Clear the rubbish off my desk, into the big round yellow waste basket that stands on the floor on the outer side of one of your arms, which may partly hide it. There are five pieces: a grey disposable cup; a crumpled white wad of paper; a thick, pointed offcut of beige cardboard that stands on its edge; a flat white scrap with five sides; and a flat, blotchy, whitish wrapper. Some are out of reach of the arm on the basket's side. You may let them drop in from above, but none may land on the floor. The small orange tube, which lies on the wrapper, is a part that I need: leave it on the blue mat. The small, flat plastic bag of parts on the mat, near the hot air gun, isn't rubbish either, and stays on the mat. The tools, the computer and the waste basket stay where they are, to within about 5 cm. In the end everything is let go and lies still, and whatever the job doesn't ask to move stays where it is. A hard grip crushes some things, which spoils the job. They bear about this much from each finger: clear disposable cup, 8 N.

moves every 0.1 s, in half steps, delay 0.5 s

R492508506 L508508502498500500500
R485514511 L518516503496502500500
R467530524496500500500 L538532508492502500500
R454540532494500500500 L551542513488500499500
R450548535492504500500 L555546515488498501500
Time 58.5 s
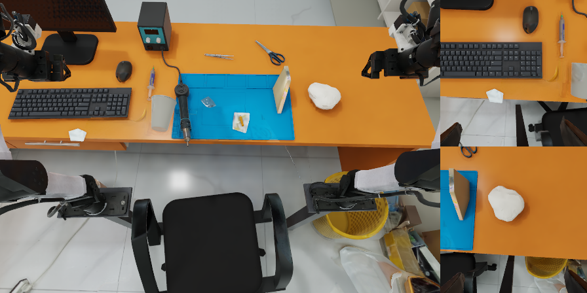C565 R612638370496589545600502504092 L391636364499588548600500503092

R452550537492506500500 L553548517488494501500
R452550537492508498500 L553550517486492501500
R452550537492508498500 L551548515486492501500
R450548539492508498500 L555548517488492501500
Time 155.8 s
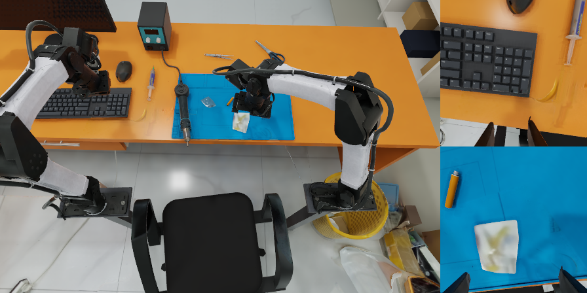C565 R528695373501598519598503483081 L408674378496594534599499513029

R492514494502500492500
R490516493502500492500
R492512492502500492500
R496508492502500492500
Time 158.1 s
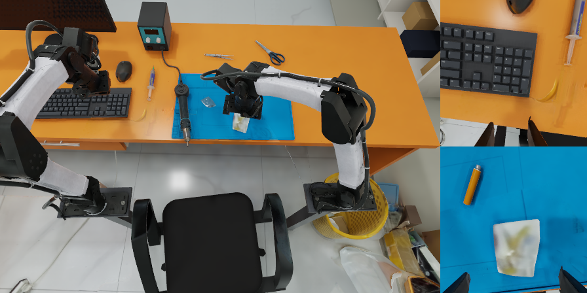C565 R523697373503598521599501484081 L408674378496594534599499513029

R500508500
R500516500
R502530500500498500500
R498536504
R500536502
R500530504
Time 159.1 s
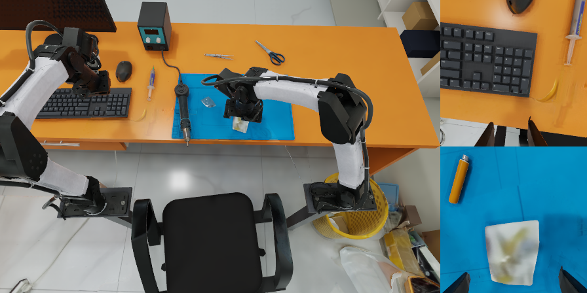C565 R524703372504598520599499485081 L408674378496594534599499513029

R498518504
R498514504
R498510504
R498508506
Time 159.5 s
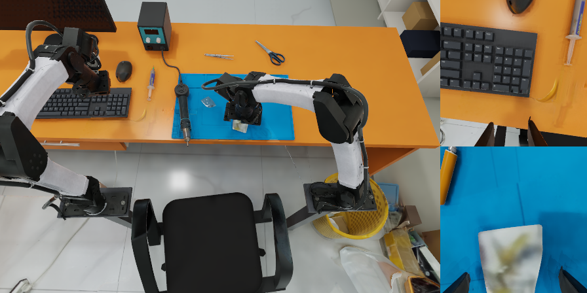C565 R524707372504598520599499485081 L408674378496594534599499513029

R498508504
R498508504
R498508504
R498508504
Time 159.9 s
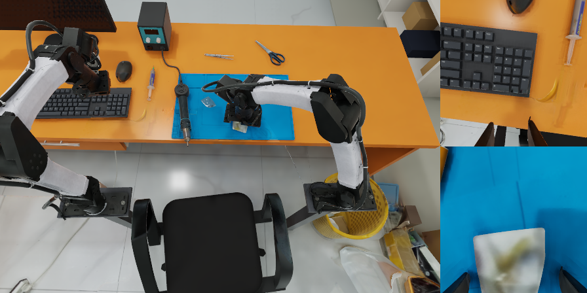C565 R524709372504598520599499485081 L408674378496594534599499513029

R498508504
R498508504
R498508504
R498508504
R498508504
R498508504
R498508504
R498508504
R498508504
R498506504
R498504504
R498502504
R498502504
R498502504500498500460
R498502504500498500460
R500500504500498500460
R502500502500498498460
R502500502500498498460
R502500502500498498460
R500488504
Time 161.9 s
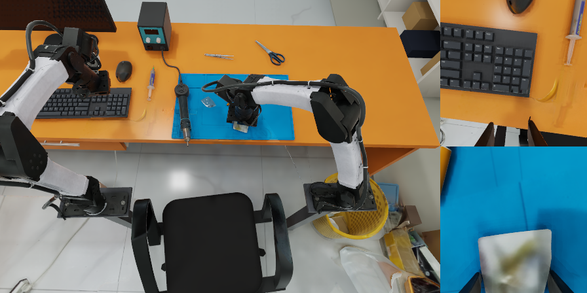C565 R523709372503598521599500485058 L408674378496594534599499513029

R500478504
R498454504
R494434508
R485432515506502508490
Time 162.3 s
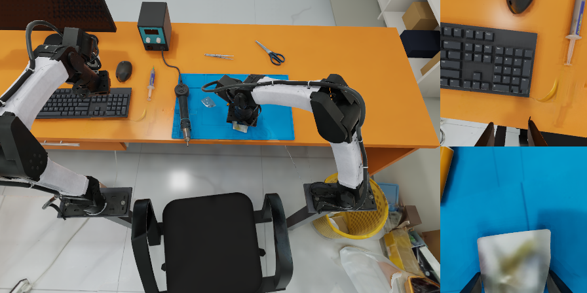C565 R523709372503598521599500485058 L408674378496594534599499513029

R481438517507502510490
R483450515507502510490
R485456513507502510490
R485460511507502510490
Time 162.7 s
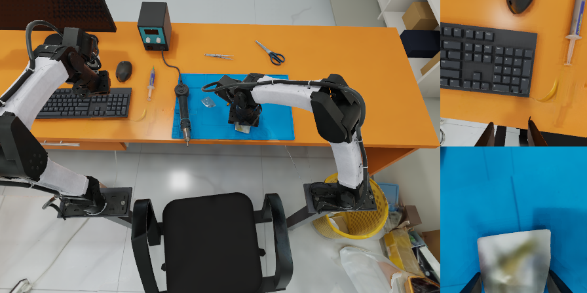C565 R525707370508598517599495486058 L408674378496594534599499513029

R485460511507502510490
R485460511507502510490
R485460511507502510490
R487464509507502510490
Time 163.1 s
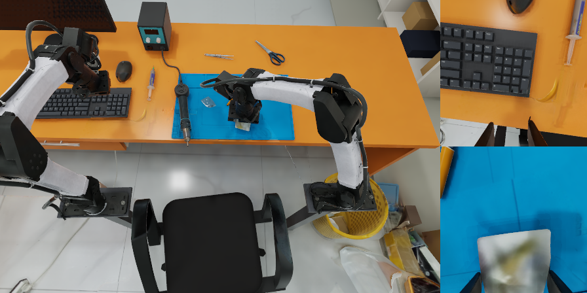C565 R525704371508598517599495486058 L408674378496594534599499513029

R492468508506502508490
R494476506506500506490
R496486504
hold
hold
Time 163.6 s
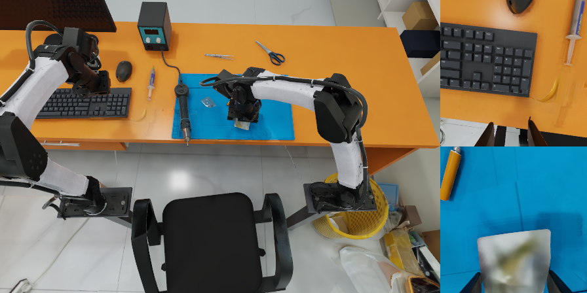C565 R524702372506598519599497486058 L408674378496594534599499513029

hold
hold
hold
hold
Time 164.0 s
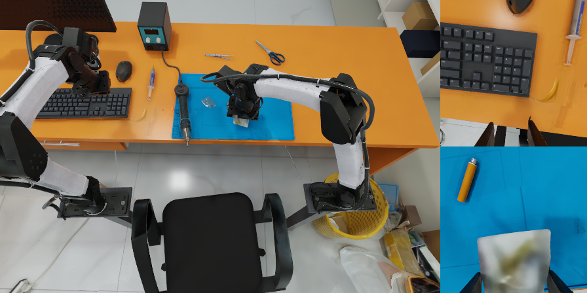C565 R523699372503598521599500486058 L408674378496594534599499513029

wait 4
R510496497498502500490
R520490495498506500490
R548488493498510500490
R577490490498516498490
R589494493498522498490
R590498495498524500490
R593504493498524500490
R593508493496522498490
R593508493496522498490
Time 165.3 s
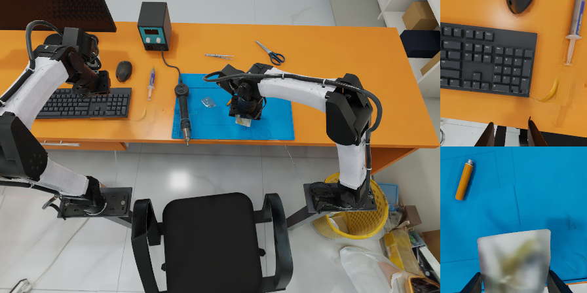C565 R528696371504598521599500484058 L408674378496594534599499513029

R591510491496522498490
R591510491498522498490
R589510489498522500490
R591512489496522498490
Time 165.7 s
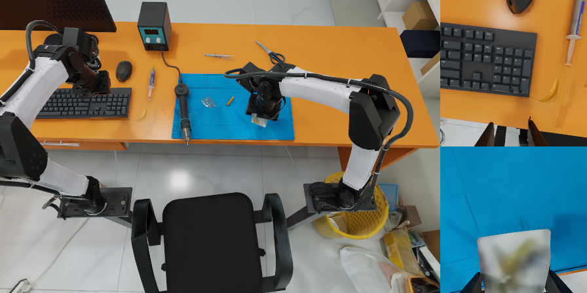C565 R543694370506598521596500473058 L408674378496594534599499513029

R591512489496522498490
R591514489496520498490
R591512487496520498490
R589512487496518498490
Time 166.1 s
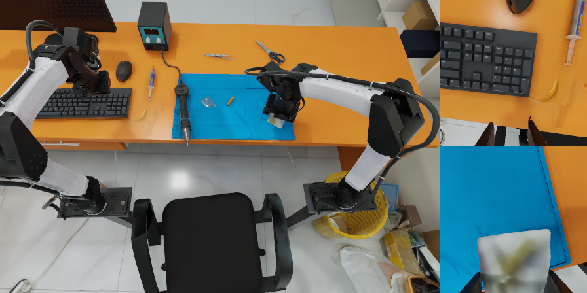C565 R557694369508598521593501462058 L408674378496594534599499513029

R587512487494516498490
R589514485494514498490
R587514485494514500490
R585514482494514500490
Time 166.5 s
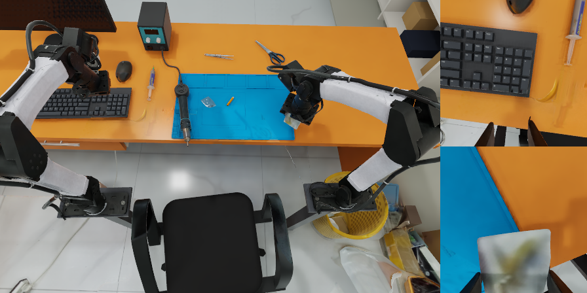C565 R572694368510597520587501450058 L408674378496594534599499513029

R583514484494514502490
R581516482492512502490
R581516480492512502490
R579516478492510502490
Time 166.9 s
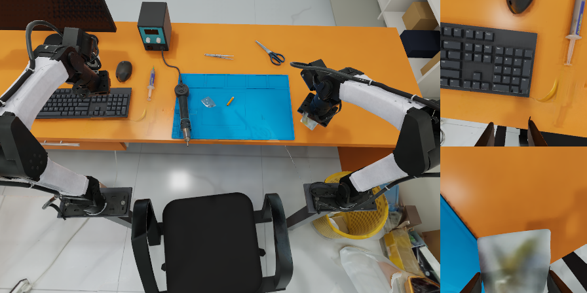C565 R587693367513597519580501440058 L408674378496594534599499513029

R577514478494510504490
R575514474494510504490
R574514470494512506490
R572516470494512506490
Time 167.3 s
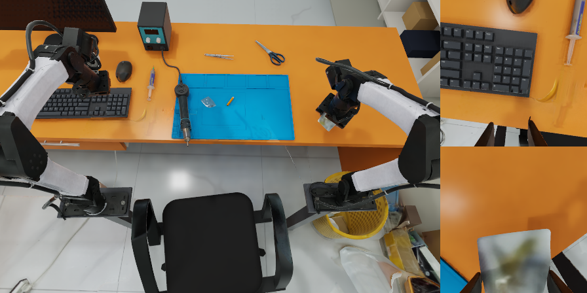C565 R602693366516597517572500431058 L408674378496594534599499513029

R570516466494512506490
R568516462494510506490
R566516461494510506490
R564516457496510506490
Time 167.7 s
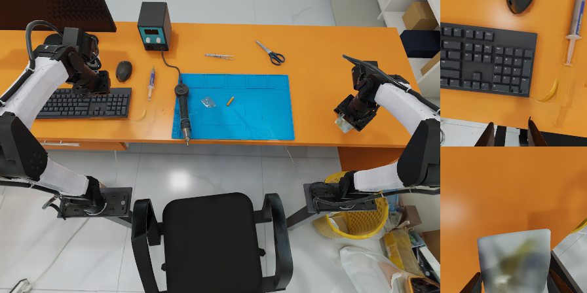C565 R617693363518597515564500423058 L408674378496594534599499513029

R564516455496512508490
R561514451496512508490
R559514451498510508490
R557514449498510508490
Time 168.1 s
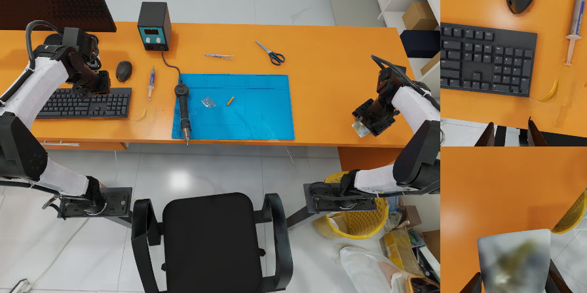C565 R631693358520597513555500416058 L408674378496594534599499513029

R553514449498510508490
R551514447500510508490
R549512445500510508490
R545512448500508508490
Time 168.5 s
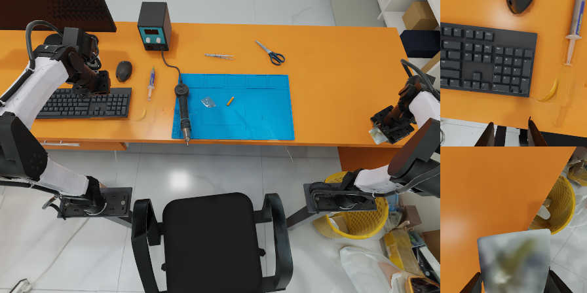C565 R644693350522597510544499410058 L408674378496594534599499513029

R528512467500502508490
R525512475502500508490
R525512479502502508490
R525512479502502506490
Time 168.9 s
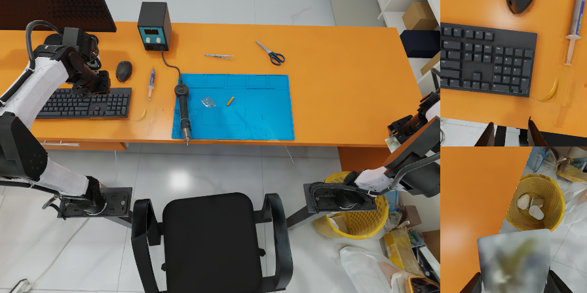C565 R655693340523597507534499406058 L408674378496594534599499513029

R523508487502502506490
R521506491504500506490
R518506495504500506490
R518504497504500506490
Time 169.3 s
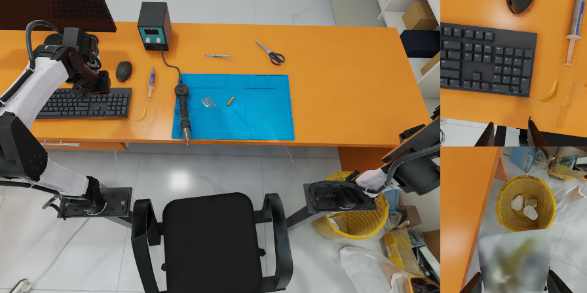C565 R660694333523597505529498404058 L408674378496594534599499513029

R518504499504500504490
R518504499504502504490
R520504499504502504490
R516504501506500504490
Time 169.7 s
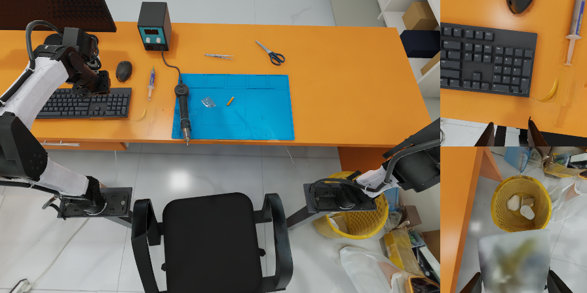C565 R663694329522597503526497404058 L408674378496594534599499513029

R514504505506498504490
R510504509506498506490
R507504510504498506490
R507504510504498504490
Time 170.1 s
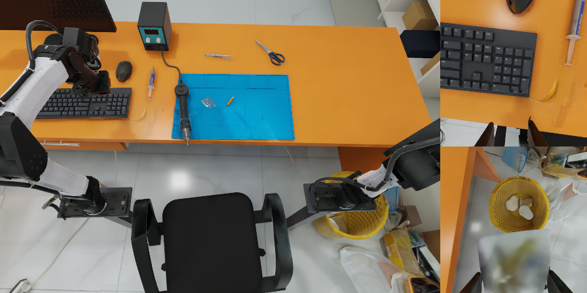C565 R664694328522597503524497403058 L408674378496594534599499513029

R505506510504498506490
R504504508
R504502504
hold
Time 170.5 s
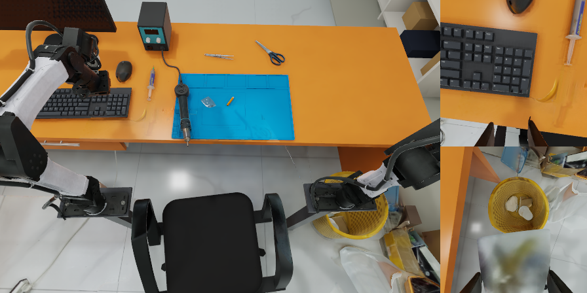C565 R665694327523597503524497403058 L408674378496594534599499513029

hold
hold
hold
hold
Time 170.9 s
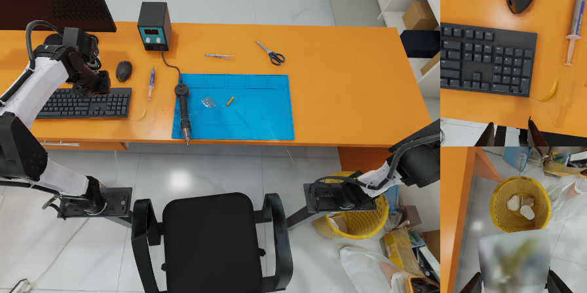C565 R666695328520598505525499403058 L408674378496594534599499513029

R498500500500500500534 L500500500500500502540
R498500500500500500534 L500500500500500502540
R498488500500500500526 L500500500500500500540
R498478500 L500500500500500500523
R502468500 L500500500500500500511
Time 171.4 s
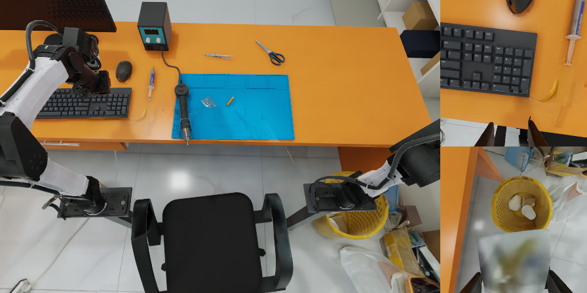C565 R666695328520598505525500403058 L408674378496594534599499513029

R504464502
R504466502
R504468502502500494500
R502472502502500494500
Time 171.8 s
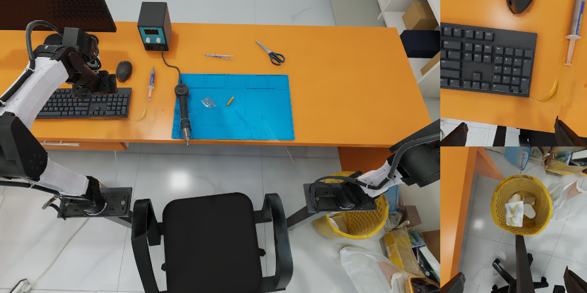C565 R666694328518598504525500403091 L408674378496594534599499513090

R502472502502500494500
R502472502502500494500
R502472502502500494500
R502476500502500494500
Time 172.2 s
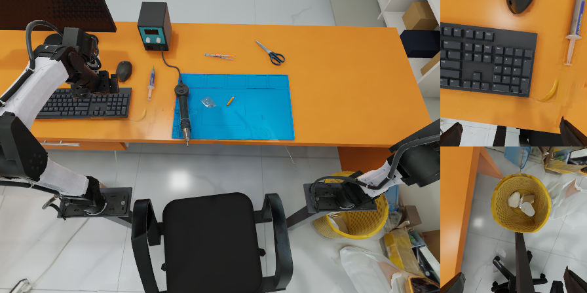C565 R666690328518598504525499403091 L408674378496594534599499513091

R502482502502500494500
R502486500
R500488500
R500488500
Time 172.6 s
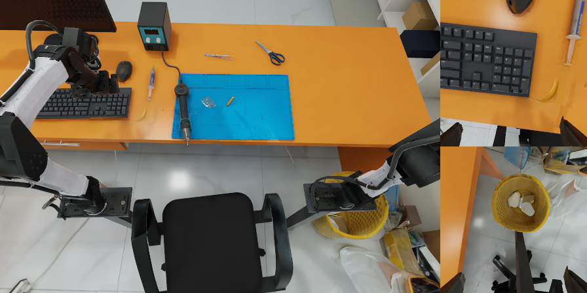C565 R666687328518598504525499403091 L408674378496594534599499513091

R500488500
R500490500
R500496500
hold
hold
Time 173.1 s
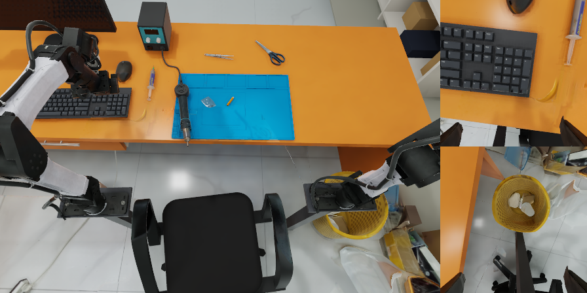C565 R666686328519598504525500403091 L408674378496594534599499513091

hold
hold
hold
hold
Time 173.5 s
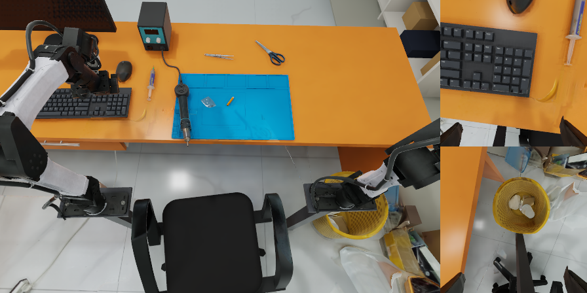C565 R666685328520598505525500403091 L408674378496594534599499513091

hold
hold
hold
hold
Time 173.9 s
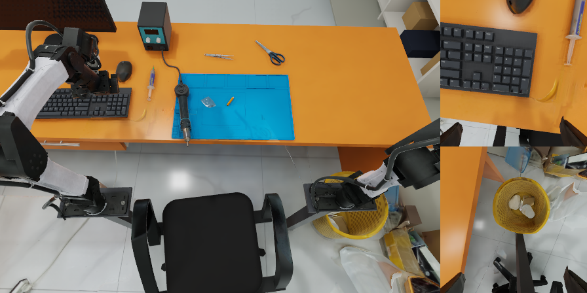C565 R666685328520598505525500403091 L408674378496594534599499513091

hold
hold
hold
hold
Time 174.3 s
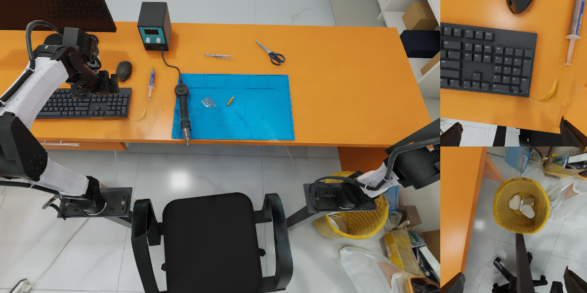C565 R666685328520598505525500403091 L408674378496594534599499513091

done
